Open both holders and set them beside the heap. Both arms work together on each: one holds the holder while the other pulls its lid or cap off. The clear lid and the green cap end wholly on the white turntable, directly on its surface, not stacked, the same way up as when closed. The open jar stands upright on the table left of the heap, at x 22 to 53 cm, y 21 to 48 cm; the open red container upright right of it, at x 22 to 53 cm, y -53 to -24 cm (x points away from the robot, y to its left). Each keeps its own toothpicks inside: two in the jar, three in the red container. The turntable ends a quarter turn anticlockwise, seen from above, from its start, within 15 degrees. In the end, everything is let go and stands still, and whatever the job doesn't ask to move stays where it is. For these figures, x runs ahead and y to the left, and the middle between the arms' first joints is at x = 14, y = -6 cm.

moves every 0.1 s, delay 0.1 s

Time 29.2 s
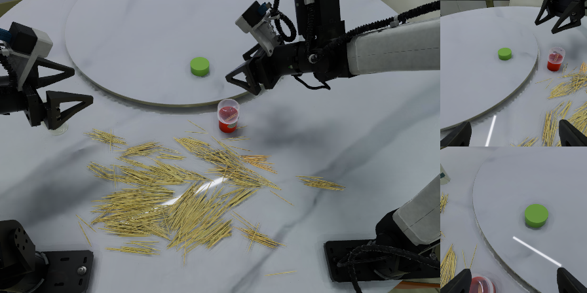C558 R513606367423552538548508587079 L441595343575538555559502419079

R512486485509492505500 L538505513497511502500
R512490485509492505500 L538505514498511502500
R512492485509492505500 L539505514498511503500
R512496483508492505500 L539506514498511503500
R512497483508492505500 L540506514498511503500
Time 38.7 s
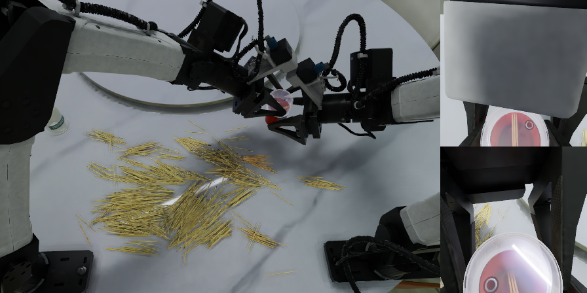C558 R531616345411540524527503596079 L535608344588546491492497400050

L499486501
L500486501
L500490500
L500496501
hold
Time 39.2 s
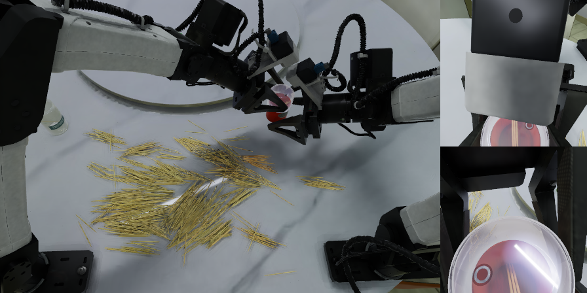C558 R531616345411540524527503596079 L535604344589545492492499400050

L500503500
L500503500
L500503500
L500503500
L500503500
L500502500
L500502500
L500502499
L500502499
R500500501500501500460 L500502500
R500500501500500500460 L500502500
R500500500500500500474 L500502500
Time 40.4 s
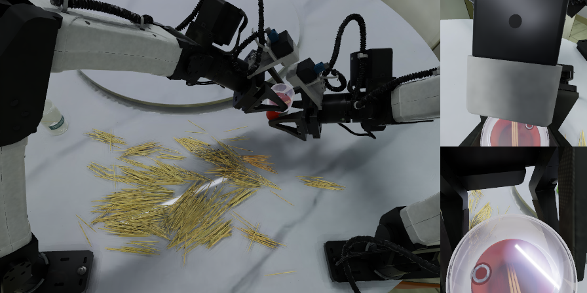C558 R531616345411540524527503596052 L535604344589545493492499400050

R500500501500500500490 L500502499
R500500501500500500490 L500502500
R500500501500501500491 L500502499
R500500501500499500490 L500501500500502500490
L500499500
R500500500500496500490 L500496499500505500490
R500500500500494500490 L501494499501507499490
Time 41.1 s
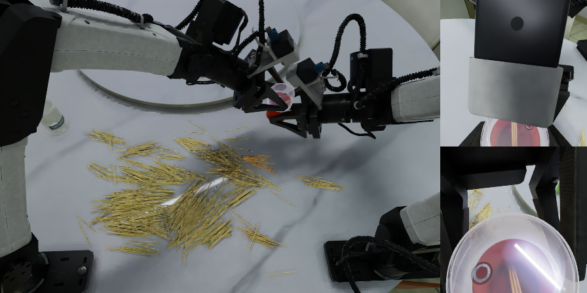C558 R531616345411540524527503596044 L535604344589546492492498400050

R500501499500493500490 L501493499501509498490
R500504495499492500490 L502493497501510498490
R500507493498492500490 L503493495500511497490
R500507492498491500490 L503491494500512497490
R500508492498492499490 L503492494500511496490
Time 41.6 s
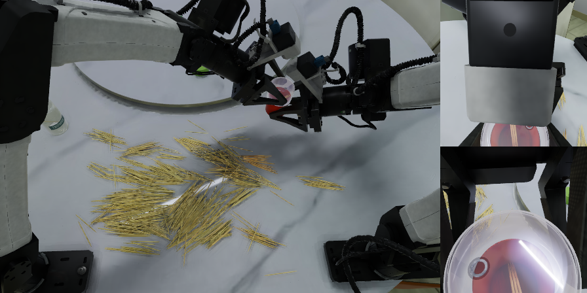C558 R531614347410539518520501598044 L534601346588547489487500401050

R500506493498493500490 L502496494500509497490
R501503494498496500490 L499505494498507499490
R501504493497497501490 L500506496498505499490
R501504494497498501490 L500505497498505499490
R501503495497498501490 L500505498499504499490
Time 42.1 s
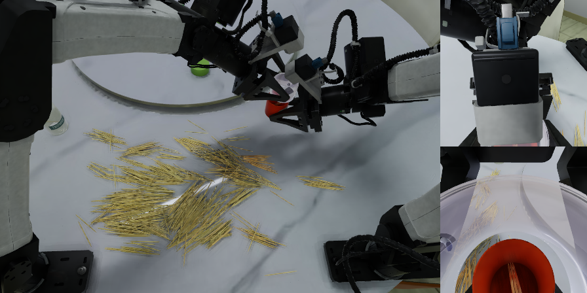C558 R530615346410540514515500599044 L535598345587546484481502402050

R501502497497499501490 L500504499499504498490
R501501498 L500503499499503498490
hold
hold
hold
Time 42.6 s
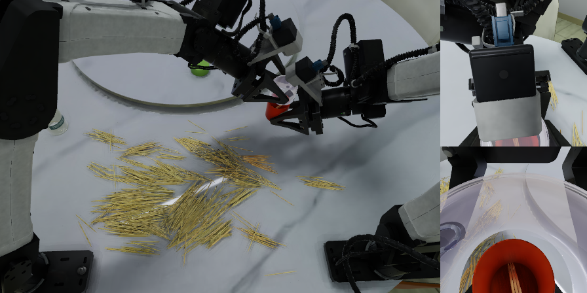C558 R531616345409540511514503599044 L535599344587544480478501402050

hold
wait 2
R501500500 L498500501
R503500500 L496500502
R507502499 L489496504
R511503498 L483492504
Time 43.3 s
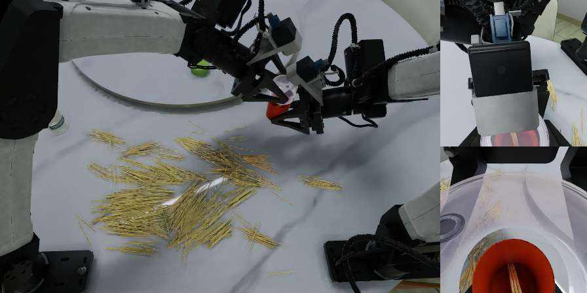C558 R531616345409540512514503599044 L535598345588544480477501403050

R516506499501502500490 L474488506500498501490
R519507499501504501490 L468484505499497501490
R522511501501510501490 L463484506499493501490
R524515500500514501490 L460484506500490501490
R525519501499518500490 L459490508500486501490
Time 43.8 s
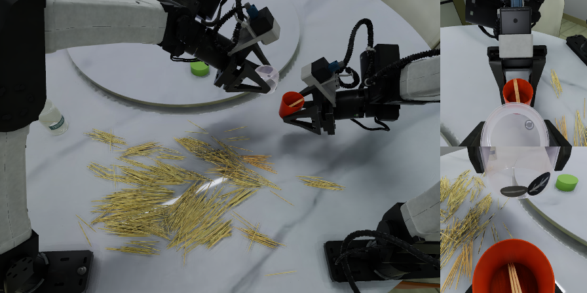C558 R539619347410540519522503597044 L525598351588544485483500401050

R526516509502520500490 L461496513501483500490
R527515515504521498490 L462501518501480500490
R527516517505522497490 L462502524502477501490
R522522516504519497490 L463500527503476501490
R517527514504515497490 L463497528504475500490
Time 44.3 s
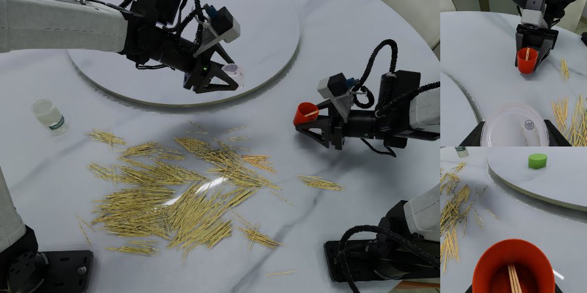C558 R549626347416539538544507589044 L509602356589545500502496400050

R512526512504511497490 L462497528504475500490
R508521510506507496490 L462497529504475500490
R506512508507505496490 L461497529504474500490
R505507507506504496490 L461498529504474500490
R504503504504504496490 L460498528504474500490
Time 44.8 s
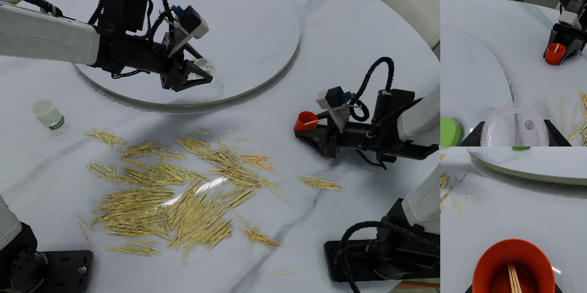C558 R552636349419539545551507586044 L495607366586546523528496404050

R504503502503504497490 L460497529505474500490
R503503501502504497490 L459497529505474500490
R503504500501504497490 L458496529505474500490
R503504499501504497490 L458496530505473500490
R503504498500504497490 L457497529504473501490
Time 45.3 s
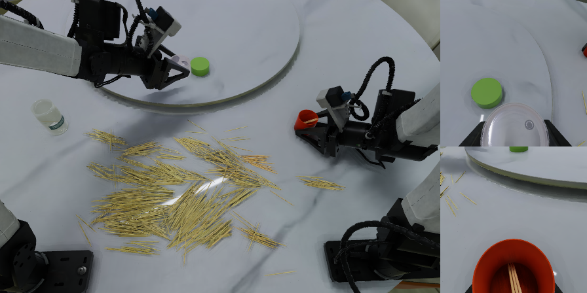C558 R552636350420538546552504585044 L480612375576547544552496415050

R502503499500503498490 L457499529504473501490
R502502500 L456502528503473501490
R501502500 L455505528503473500490
R501502500 L454510527502472500490
R501502500 L455516526500473500490
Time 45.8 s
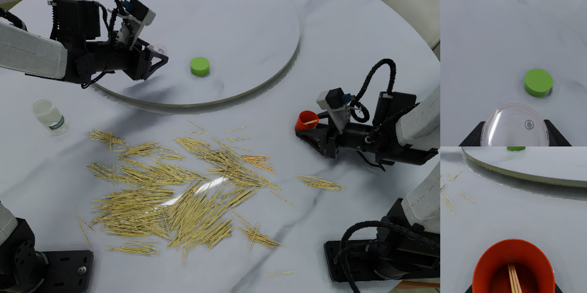C558 R552636350422539549554503584044 L466612386562546564572499431050

R501502499 L458519522499474500490
R500502499 L467514516500479501490
R500502499 L474514512501483501490
L478515509502486501490
L480518508501487500490
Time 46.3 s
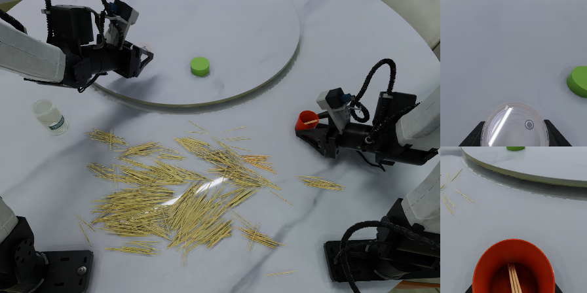C558 R552636350422539549554503584044 L456618393548546574584499446049

L482515505501488500490
L485512503501490500490
L488510501502491500490
L489511501502492501490
L489513499501492501490
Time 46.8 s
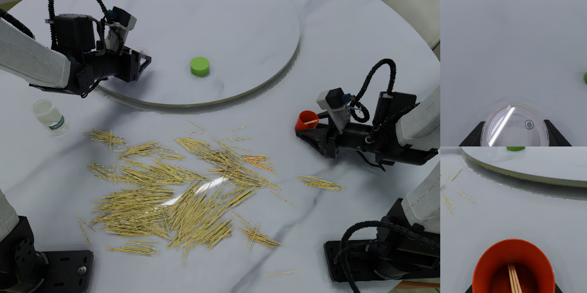C558 R552636350422539549554503584044 L453623394545546577587498450049

L489512499501492501490
L490510499501492501490
L490510500501492500490
L490507499501493500490
L491506499501493500490
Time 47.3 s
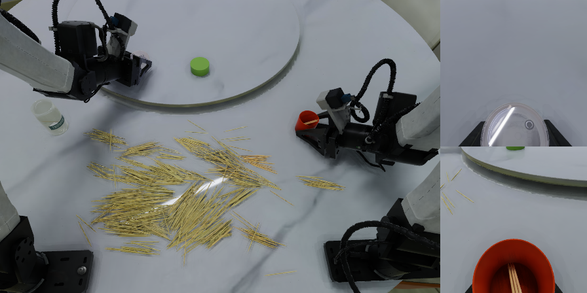C558 R553636350422539549554503584044 L453626395544546577587499451049

L491504498500493501490
L491504498500493501490
L491504498500493501490
L491505498500493501490
L492504498500494500490
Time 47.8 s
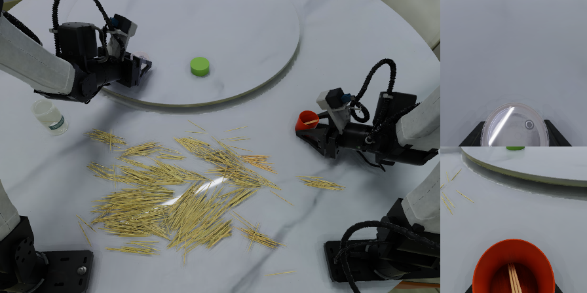C558 R553636350422539549554503584044 L452626395543545578588499452049

L494504498499495500490
L496504498498497500490
L498504498
L499504497
L500504497
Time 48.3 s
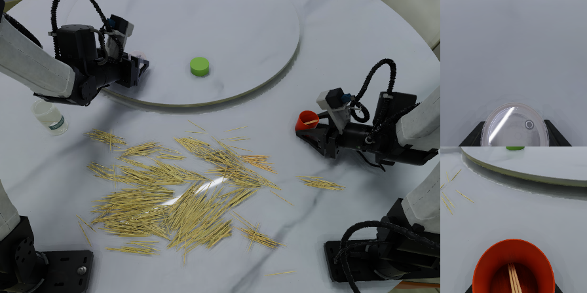C558 R553636350422539549554503584044 L451626395540544581590499456049

L500504497
L500504497
L500504497
L501504497
L500504497
L500504497
L500504497
R500500500500500500537 L500503497498501501527
R500500500500500500537 L500503497498500501527
R501497500500500500523 L500495499500500501517
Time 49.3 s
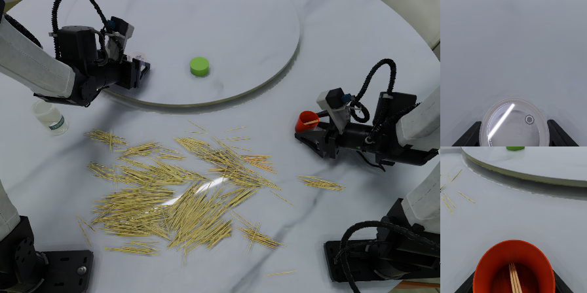C558 R552636350422539549554503584068 L451628394539546579590499456066

R503495500 L499487501
R505486498 L498477499
R506478497 L497466497
R508468496503498500500 L494456499504499500500
R508461496505496501500 L491446503506498500500
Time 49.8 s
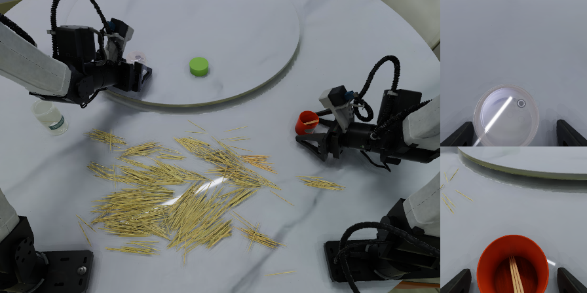C558 R555634349425543549557507582080 L450627391539552576590497456075

R507458496506495500500 L483450511506495501500
R506457498505494500500 L476457518505492502500
R504459498504493498500 L469468527503489502500
R504462498503494497500 L464472535502486503500
R505464497501494495500 L462474538502485503460
